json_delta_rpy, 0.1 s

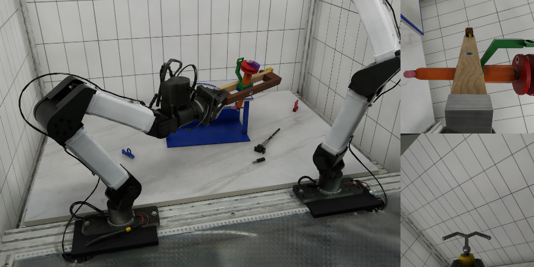R 257 -195 639, 95 28 12, 30 -79 -54, 11. L 175 -21 262, 52 -85 0, -21 -13 97, 24. Camera -759 259 685, 85 -19 -49, -22 -98 0

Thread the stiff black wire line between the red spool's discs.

{"right": {"grip": 0.00}, "left": {"grip": 0.00}}
